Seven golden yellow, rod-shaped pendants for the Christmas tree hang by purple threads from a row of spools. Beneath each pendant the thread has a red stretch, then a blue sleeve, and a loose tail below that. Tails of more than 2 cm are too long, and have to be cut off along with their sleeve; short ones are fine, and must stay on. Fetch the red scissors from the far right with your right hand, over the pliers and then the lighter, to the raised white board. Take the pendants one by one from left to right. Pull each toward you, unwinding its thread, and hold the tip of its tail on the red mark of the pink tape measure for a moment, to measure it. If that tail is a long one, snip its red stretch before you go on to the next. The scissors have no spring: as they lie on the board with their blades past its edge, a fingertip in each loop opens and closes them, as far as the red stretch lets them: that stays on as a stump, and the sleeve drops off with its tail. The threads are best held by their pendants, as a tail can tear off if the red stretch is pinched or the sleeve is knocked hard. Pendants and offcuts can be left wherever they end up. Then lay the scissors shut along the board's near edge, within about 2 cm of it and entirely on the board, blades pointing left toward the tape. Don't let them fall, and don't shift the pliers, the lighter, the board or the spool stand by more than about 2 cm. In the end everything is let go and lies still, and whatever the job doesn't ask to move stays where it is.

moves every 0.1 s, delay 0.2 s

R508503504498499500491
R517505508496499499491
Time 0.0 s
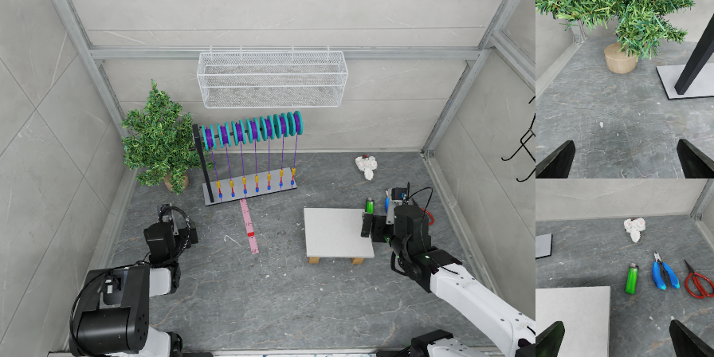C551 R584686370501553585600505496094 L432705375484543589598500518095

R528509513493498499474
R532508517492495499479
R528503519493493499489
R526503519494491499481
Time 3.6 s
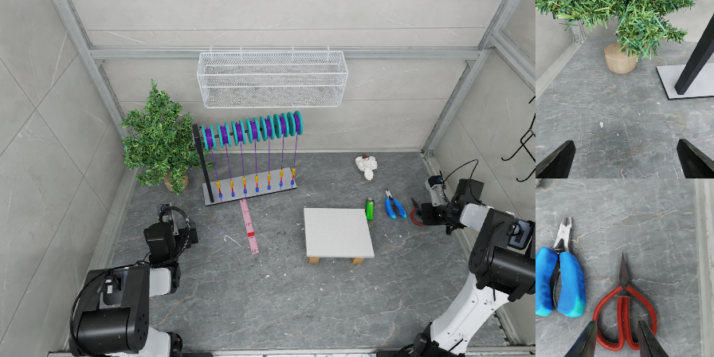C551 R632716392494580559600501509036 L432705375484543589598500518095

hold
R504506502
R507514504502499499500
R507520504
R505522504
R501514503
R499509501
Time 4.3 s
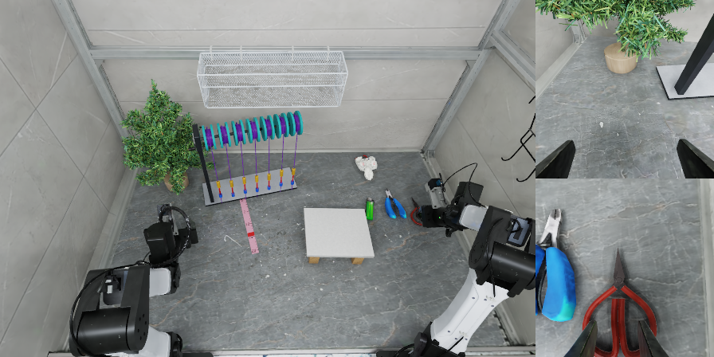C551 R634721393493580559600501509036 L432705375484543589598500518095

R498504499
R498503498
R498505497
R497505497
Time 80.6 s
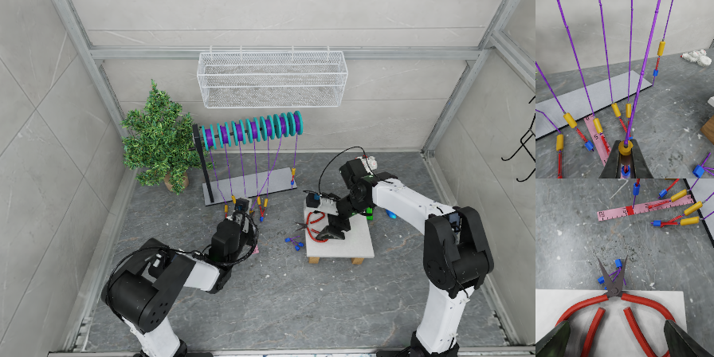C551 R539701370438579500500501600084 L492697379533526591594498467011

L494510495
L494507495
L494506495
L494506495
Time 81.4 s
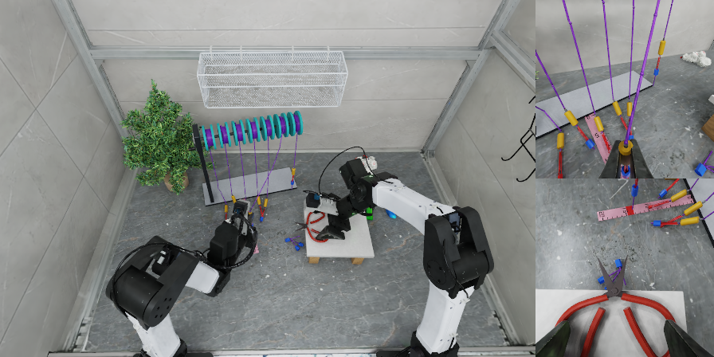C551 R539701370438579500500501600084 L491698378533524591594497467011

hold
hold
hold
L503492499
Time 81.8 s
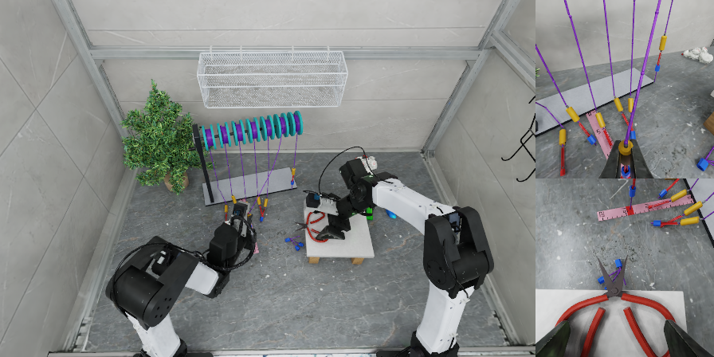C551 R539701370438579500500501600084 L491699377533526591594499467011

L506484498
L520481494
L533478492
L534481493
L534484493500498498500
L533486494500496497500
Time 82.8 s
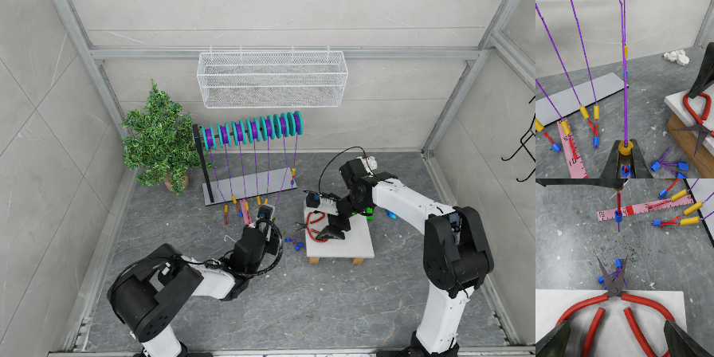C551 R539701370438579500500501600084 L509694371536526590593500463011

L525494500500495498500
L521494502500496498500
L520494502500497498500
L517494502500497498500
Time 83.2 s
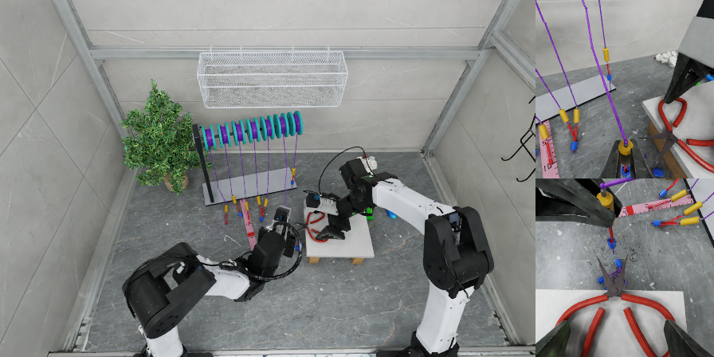C551 R539701370438579500500501600084 L518694370535526590593500464011

L516493502500498497500
L514494502500498497500
L514494502500498498500
L514494501
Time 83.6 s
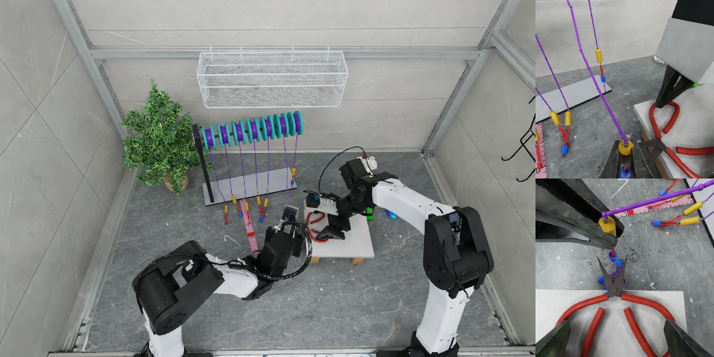C551 R539701370438579500500501600084 L523694370534527590594500465011

L515493501
L513493501
R499500500500500500493 L510494501500499497500
R499499500500500500493 L507494501500499497500
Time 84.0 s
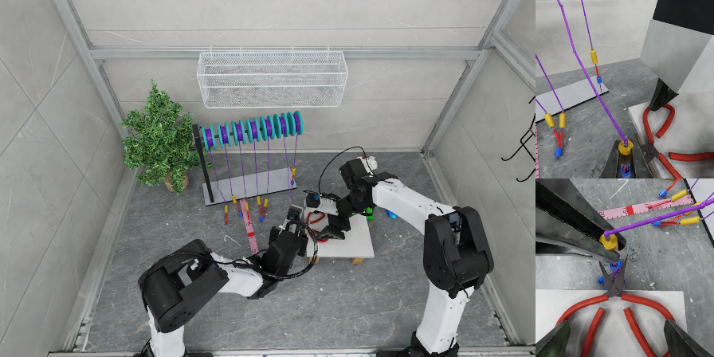C551 R539701370438579500500501600084 L525694371533527591594501466011

R499499500500500500485 L506494500
R500499500500500500489 L506494500
R499499499500500500482 L506494500
R499499500500500500487 L505494500
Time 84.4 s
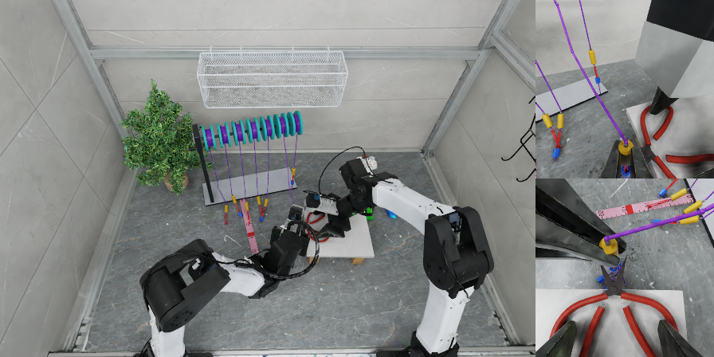C551 R539701370439579500501500600070 L526694371533527591594500466011

R499499500500500500481 L504496500
R499499500500500501487
R499499500500500501480
R499499500500500500486
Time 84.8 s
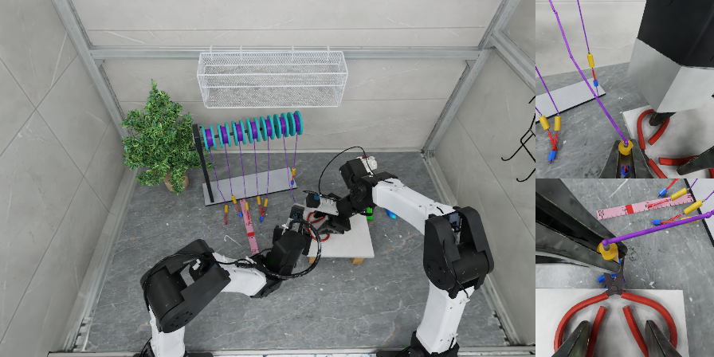C551 R539701370439579500501500600050 L527692371533526591594498466011

R499500500500500500479
R499500500500500500485 L502500499
R499500500500500500488 L502500499
R499500501500500500488 L502500499
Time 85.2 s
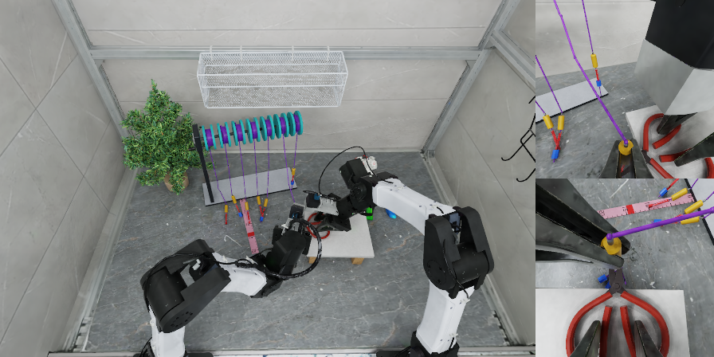C551 R539701370439579500500501600030 L527692371531526592595499468011

R499500501500500500488 L502500499
L502500499
L502501499
L502501499
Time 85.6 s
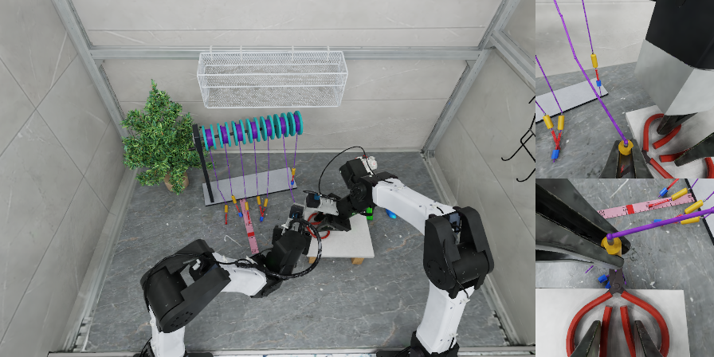C551 R539701370439579500500501600029 L527692371531526592595499468011

L502500499
L502500499
hold
hold
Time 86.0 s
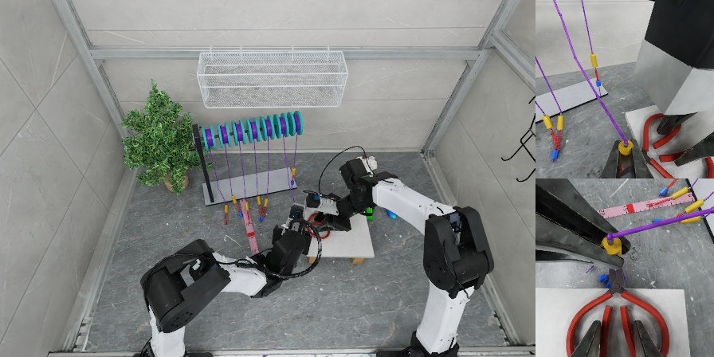C551 R540701370439579500501501600029 L527692371531526591595499468011

hold
R499500500500500501516
R499500500500500501516
R499500500500500501528 L492500499
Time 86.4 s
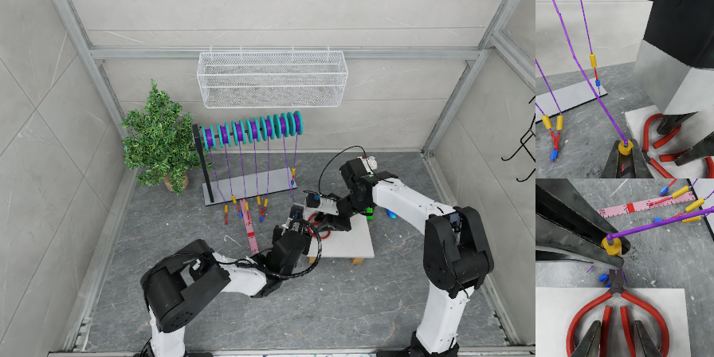C551 R540701370440580499501501600029 L527692371531526591595499468011

R500501499500500501517 L479500500
R500501499500500501523 L464503503501498501500
R500501498499500501515 L453500507
R501501497499500500508 L458492510504498498500
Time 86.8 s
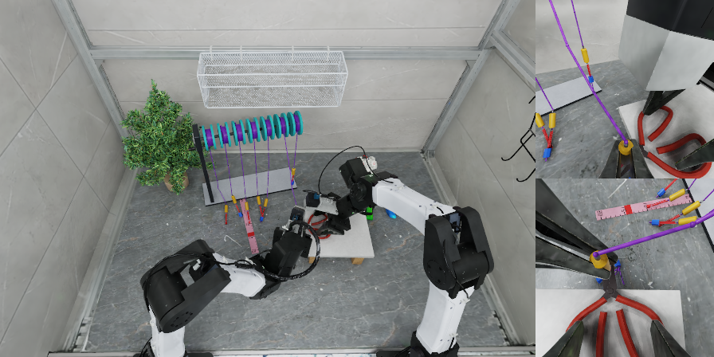C551 R539701371439579501501499600063 L527695369536528589593498463011

R501502496498500500511 L473494520505501497500
R501502496498500500511 L487500528506505497500
R502502496498500499506 L492507532505506498500
R502502497 L495517536504507500500
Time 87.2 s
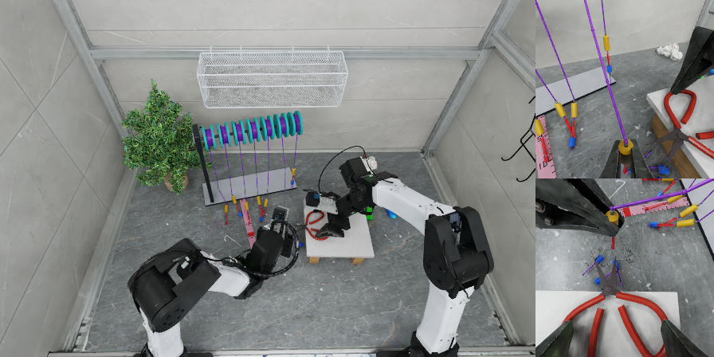C551 R539701371438579501501499600081 L516698372537529588592498462011

R502503497 L499514537505509499500
R502502497 L501508536506509498500
R502502497 L500508537506507498500
R501502499 L501508537506506499500
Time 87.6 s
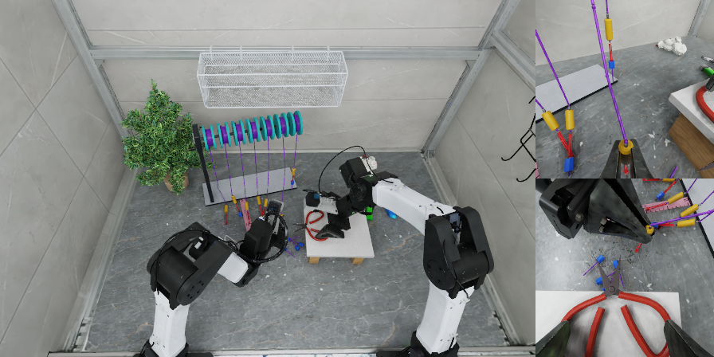C551 R539701371438579501501500600084 L515707383544530584589497454011

R501502499 L500507534505504499500
R501502499 L497509529504501500500
R501502499 L495506518502499501518
R501502499 L494502511502498501518
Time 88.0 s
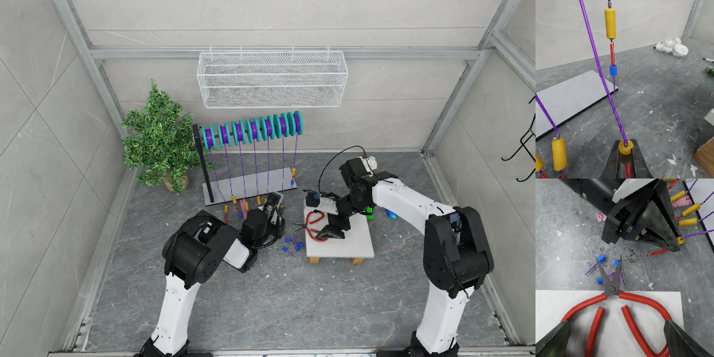C551 R539701370438579500501500600084 L516711394551527582585497448011

L493498507502498501512
L492498507502497501500
L491498507502496501500
L490498508502495501500
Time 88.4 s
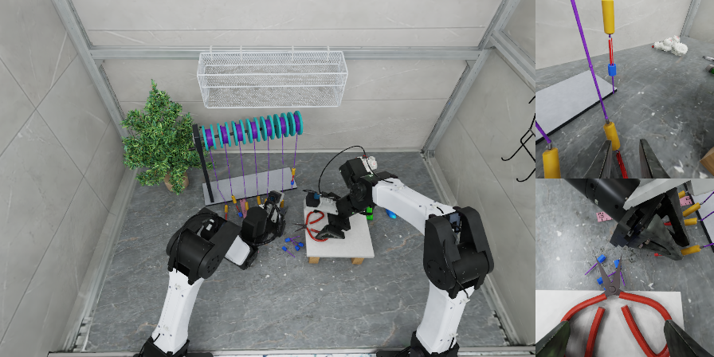C551 R539701370438579500501500600084 L517713395553527580584497445028

L493491511502496501500
L498483512502496501500
L504475519501497501500
L508469523
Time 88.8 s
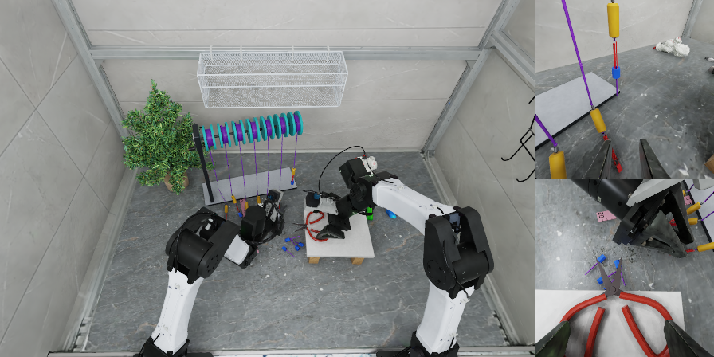C551 R539701370438579500501500600084 L516712397553526581584498446028

L508468521
L508467522
L507470522
L505476519
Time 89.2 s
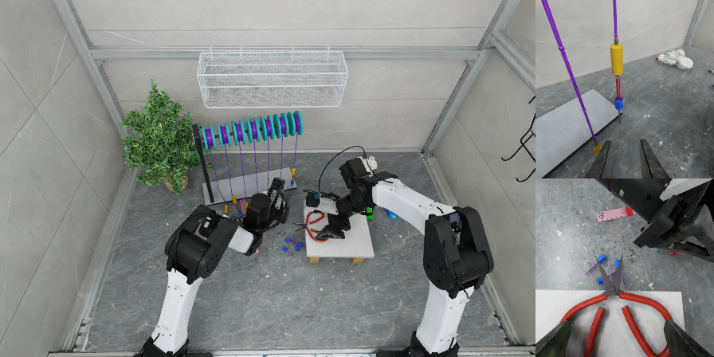C551 R539701370438579500501500600084 L520705404552524582585498447028

L504480516
L503487512497498502500
L503489512497498502500
L503491510
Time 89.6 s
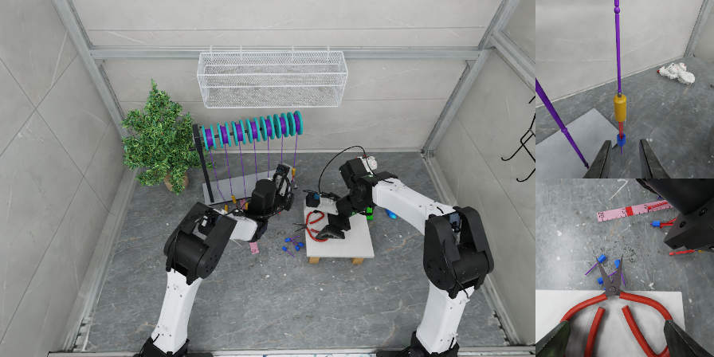C551 R539701370438579500501500600084 L523697411552524582585498447028

L502495508498498502500
L501500507497498502500
L501501507497498502500
L501503507497498502500
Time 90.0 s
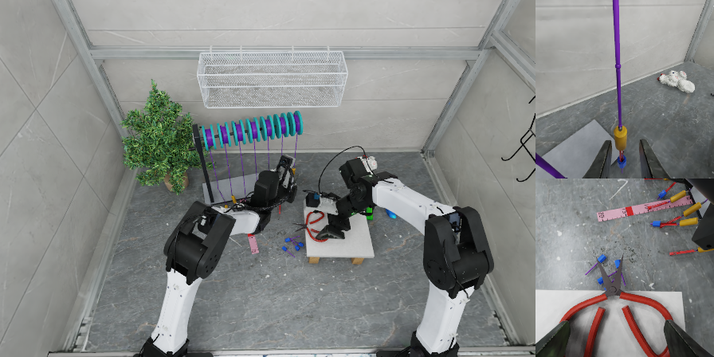C551 R539701370438579500500500600084 L525693414552523582585498447028

L501505506497499502500
L500507505497498502500
L499508503497498502500
L498508502497498502500
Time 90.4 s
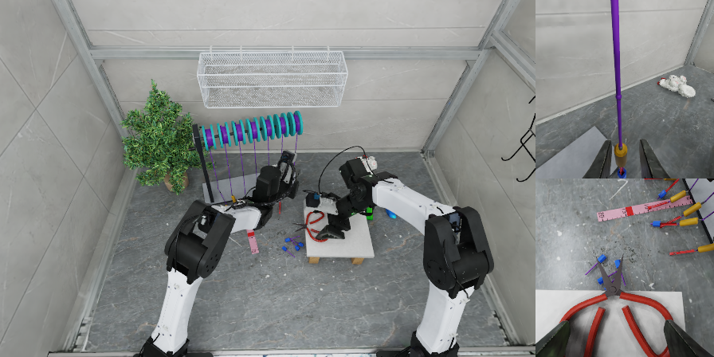C551 R539701370438579500500500600084 L526690416552523582585498447028

L498508501497498502500
L498507502498498502500
L498506501
L498506501
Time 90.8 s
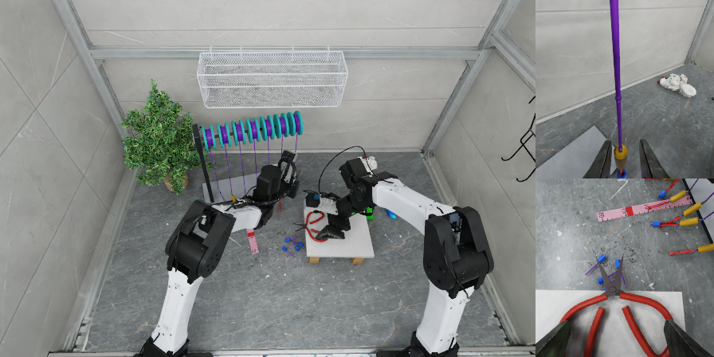C551 R539701370438579500500500600084 L527690417552524582585498447028

L498506501
L499505501
L500503500
hold
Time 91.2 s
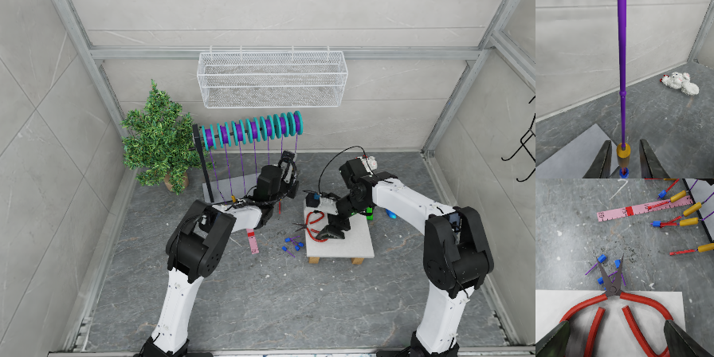C551 R539701370438579500500500600084 L526692417550525583586499448028

hold
L501498500
L501498499
L501498499
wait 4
L500498500500501499486
L500499500500501499485
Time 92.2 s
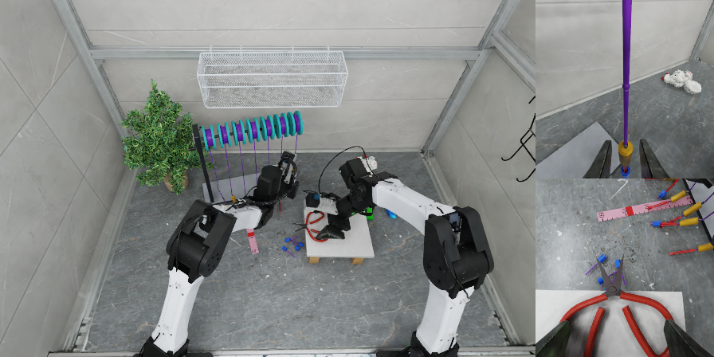C551 R539701370438579500500500600084 L526692417550526583586499449028

L500498500500501499491
hold
hold
hold
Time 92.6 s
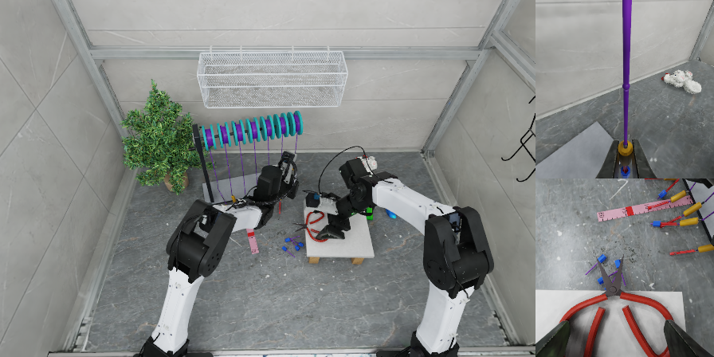C551 R539701370438579500500500600084 L526692417550526583586499449014

L500498500500500500494
L500499500500500500494
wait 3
L493499493500499500500
L486500486500498500500
L477502475500496500500
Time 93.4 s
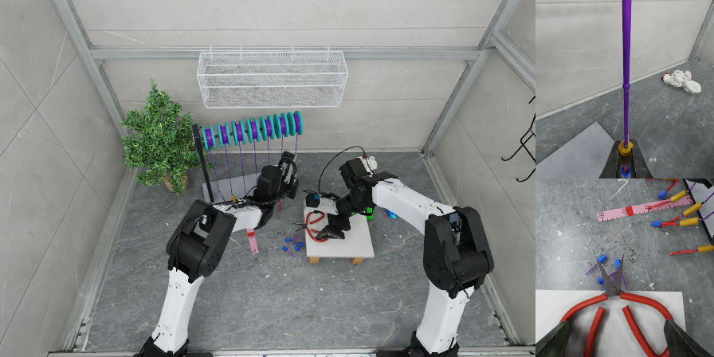C551 R539701370438579500500500600084 L526693417550526583586499448011

L470498469501495499500
L470492471502494498500
L468488473503493498500
L467488473504492498500
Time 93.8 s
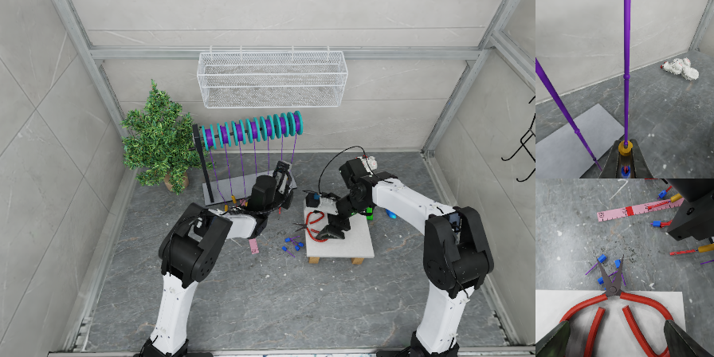C551 R539701370438579500500500600084 L520697408549530582586499449011

L465491470503492498500
L464493469503491498500
L463496469502491498500
L463497470502491498500
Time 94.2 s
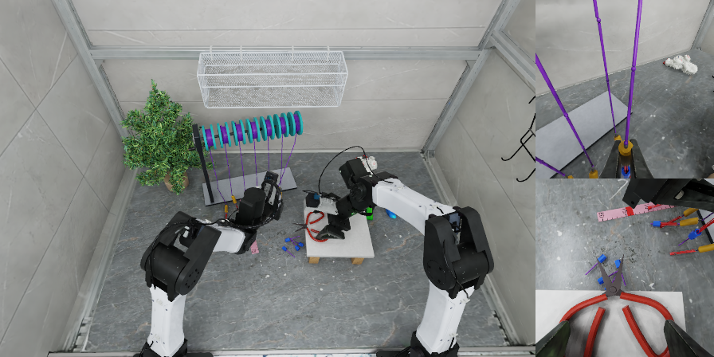C551 R539701370438579500500500600084 L512695398546528584588499453011

L463497470502491498500
L464498471502491498500
L467499474501492499500
L474499481501493499500
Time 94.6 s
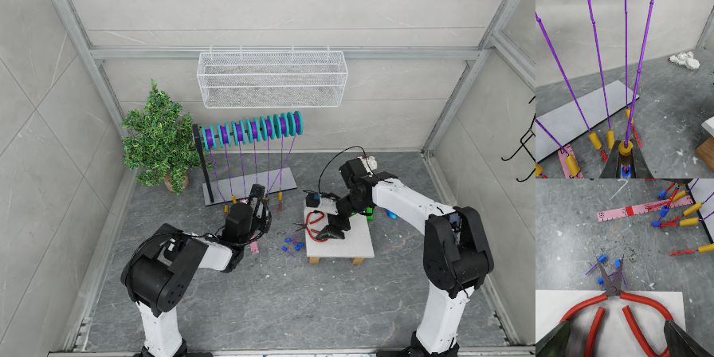C551 R539701370438579500500500600084 L502695388541527587591499458011

L478501485501493499500
L480503486500494499500
L480505486500494500500
L481506488499494500500
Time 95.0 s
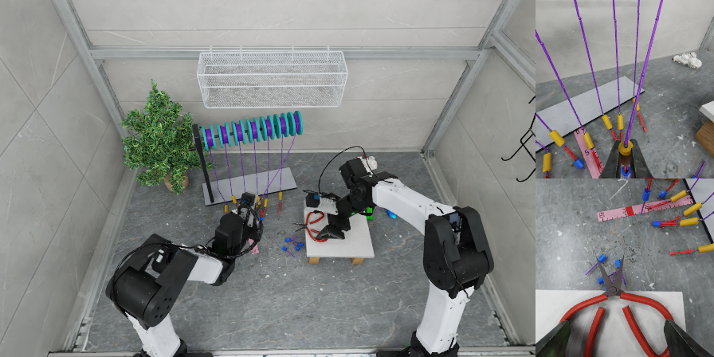C551 R539701370438579500500501600084 L496695382538525589592499461011

L484504492500495500500
L487505495500495500500
L489507496500496500500
L491509496500496500500
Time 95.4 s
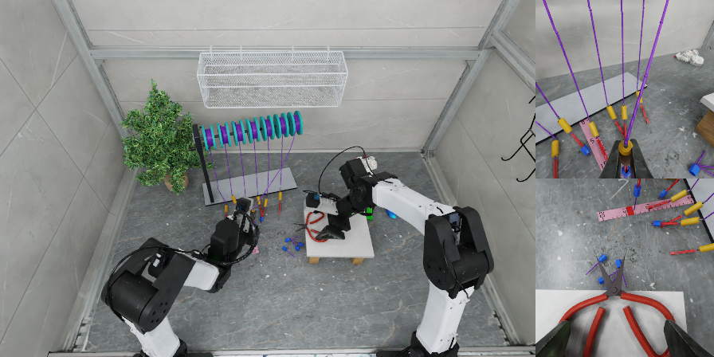C551 R539701370438579500500501600084 L494696379537526589593499462011

L491512496499496500500
L491514497499496500500
L491514497498496501500
L492512497498496501500
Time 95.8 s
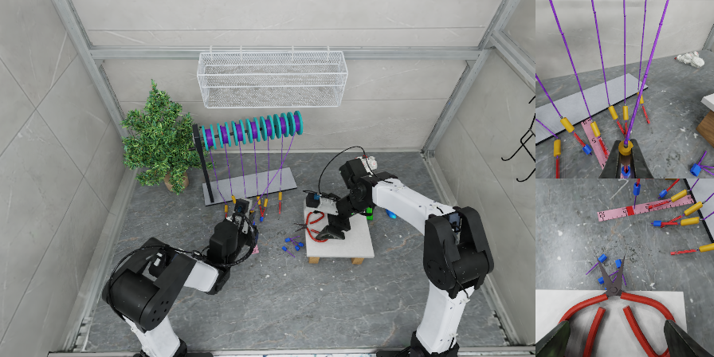C551 R539701370438579500500501600084 L493696378536524590593498463011

L492510497498496501500
L492511497498496501500
L492511496497497501500
L493510497497497501500
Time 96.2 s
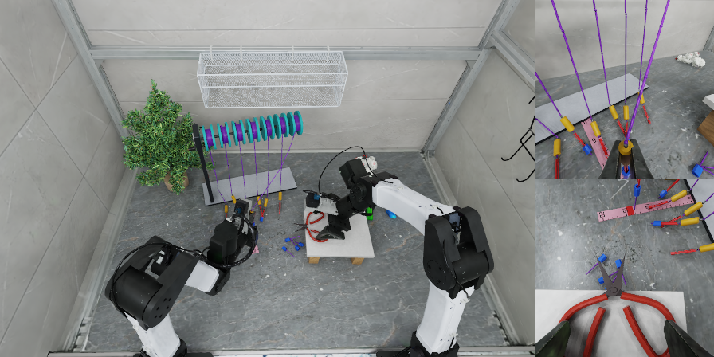C551 R539701370438579500500501600084 L492697379536523590593498463011

L495508498
L497505499
L498504499
L499503499
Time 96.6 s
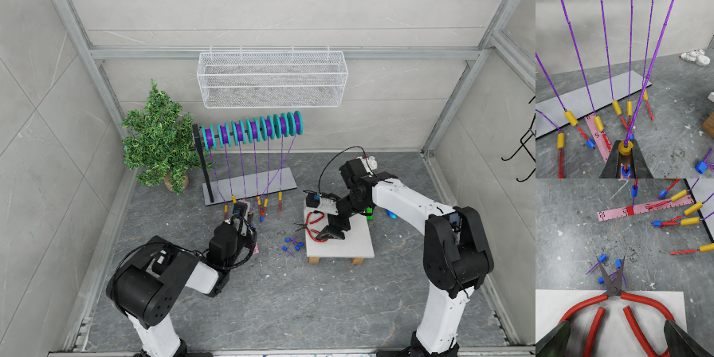C551 R539701370438579500500501600084 L491698378534524591594498465011

L500502499
L500502499
hold
hold
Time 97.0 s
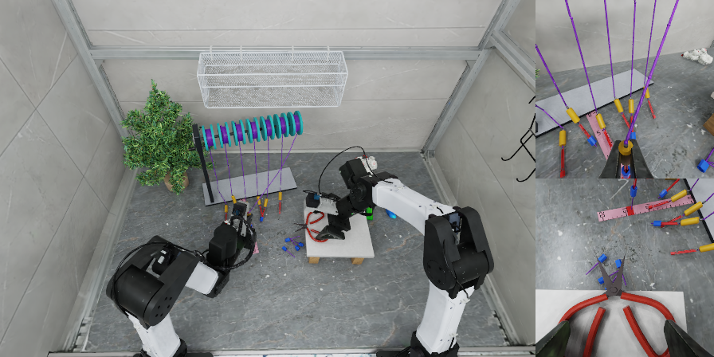C551 R539701370438579500500501600084 L490699378533525591594498467011

hold
hold
hold
hold
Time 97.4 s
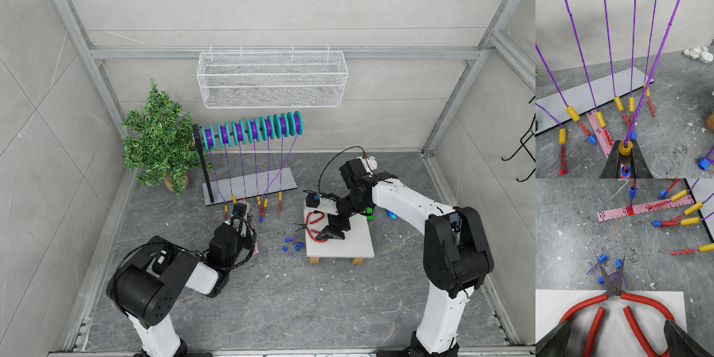C551 R539701370438579500500501600084 L490700378533526591594498467011

hold
L504491500
L507483499
L521478494
L533475491
L535479492502501498500
L535483493502499498500
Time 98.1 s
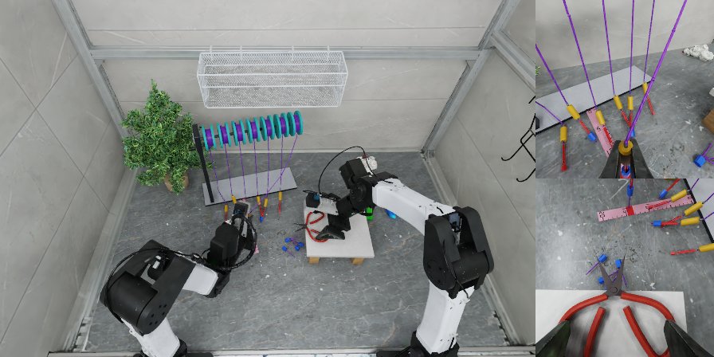C551 R539701370438579500500501600084 L493698376533528590594499466011

L535482493503497498500
L537481494504497497500
L542483492503498497500
L537488495502497498500
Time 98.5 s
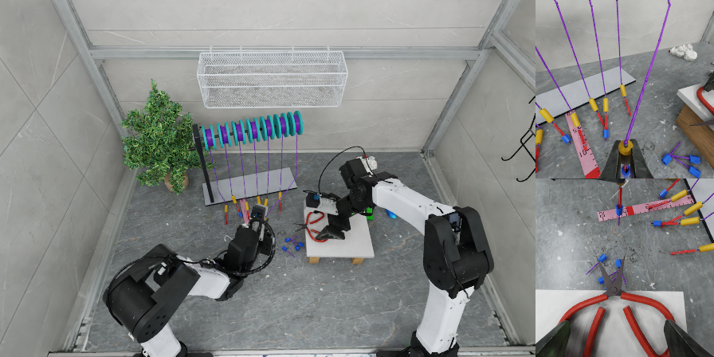C551 R539701370438579500500501600084 L504696372534529589593500464011

L530491497502497498500
L527491500502497498500
L524492503502497498500
L524490504502498497500
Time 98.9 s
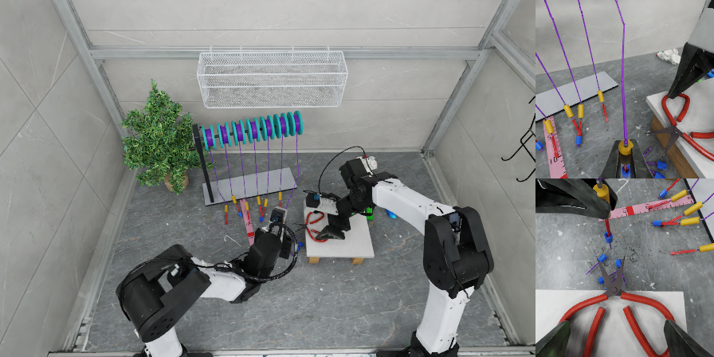C551 R539701370438579500500501600084 L516694369535528590593500464011

L521490503502498497500
L518490503502499497500
L517491503502499498500
L517491503
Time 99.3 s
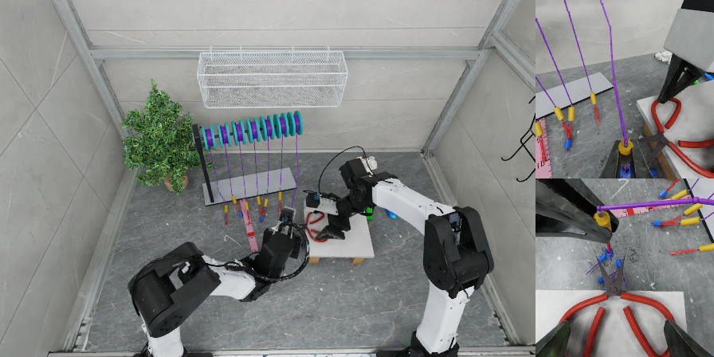C551 R539701370438579500500501600084 L521694369533528590594500466011

L517491502
L517491502502500497500
L515492502502500497500
R500499501500500501493 L513492502502500497500
